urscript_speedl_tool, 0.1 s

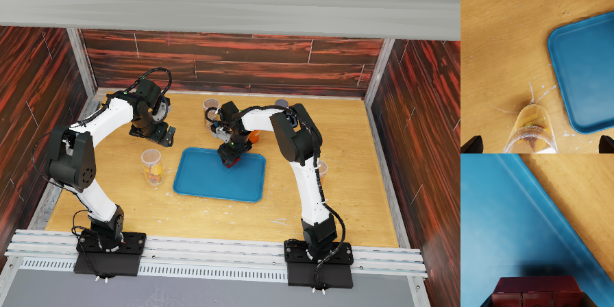R 11 1051 956, -18 96 21, 71 -2 70, 62. L -227 920 920, 17 92 36, 91 -1 -41, 91. Camera 1093, 0 73 68, 100 -1 0

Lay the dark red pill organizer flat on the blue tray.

speedl(in_tool([-0.003, 0.001, 0.003, 0.00, 0.00, 0.00]), a=5) # right
rq_move(87) # right
speedl(in_tool([0.000, 0.000, 0.000, 0.00, -0.01, -0.03]), a=5) # left
rq_move(1) # left
